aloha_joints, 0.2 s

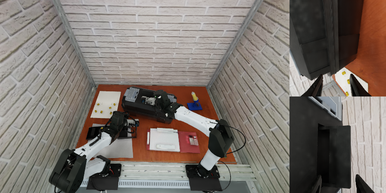R joints 43 100 79 -11 22 -62, 422 -4 230, 83 26 -49, 53 -11 84, 52. L joints -23 66 27 8 -8 86, 328 190 132, 83 -21 -52, -50 13 -86, 43. Camera -118 60 895, 63 0 -78, 1 -100 1
[-0.401, 1.156, 0.469, 0.143, -0.138, 1.499, 0.46, 0.743, 1.741, 1.384, -0.191, 0.376, -1.083, 0.55]

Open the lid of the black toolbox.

[-0.401, 1.156, 0.469, 0.142, -0.138, 1.499, 0.47, 0.719, 1.810, 1.431, -0.164, 0.353, -1.098, 0.56]
